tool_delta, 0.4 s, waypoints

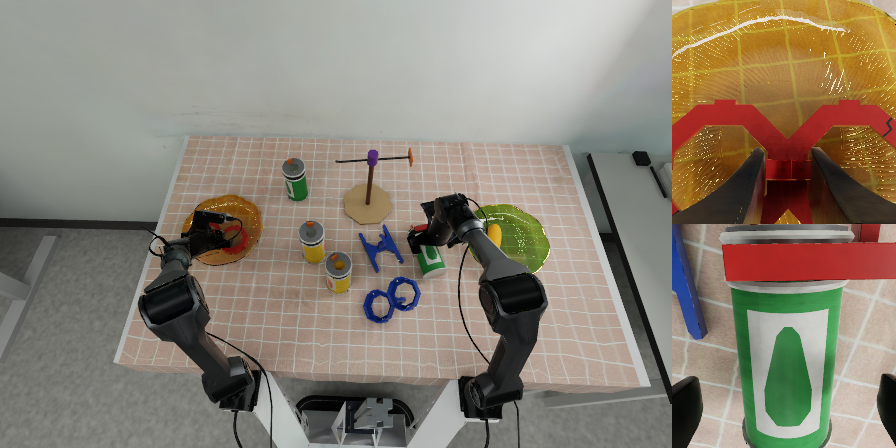R 258 947 450, 2 100 -1, 97 -2 25, 97. L -363 970 510, 12 77 62, 98 0 -18, 22. Camera 1034, -1 87 49, 100 1 0

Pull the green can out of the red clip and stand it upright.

R491498548500494501501 L500500500500500500478
